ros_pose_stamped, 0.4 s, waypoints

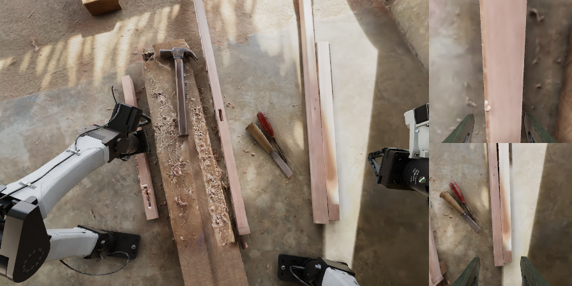R 282 -342 299, 45 3 -89, 3 -100 -1, 46. L 311 276 29, 22 12 -97, 36 -93 -3, 57. Camera 148 -13 771, 26 5 -96, 12 -99 -1
right_pose: {position: {x: 0.2823, y: -0.3417, z: 0.2994}, orientation: {x: -0.972, y: -0.013, z: -0.234, w: 0.011}}
right_gripper: {position: 0.0465}
left_pose: {position: {x: 0.3108, y: 0.2758, z: 0.0292}, orientation: {x: -0.975, y: -0.182, z: -0.119, w: 0.037}}
left_gripper: {position: 0.0572}

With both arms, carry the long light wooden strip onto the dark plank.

right_pose: {position: {x: 0.2868, y: -0.2228, z: 0.2418}, orientation: {x: -0.972, y: -0.058, z: -0.227, w: 0.015}}
right_gripper: {position: 0.0463}
left_pose: {position: {x: 0.3506, y: 0.2378, z: 0.1486}, orientation: {x: -0.971, y: -0.175, z: -0.162, w: 0.032}}
left_gripper: {position: 0.0583}
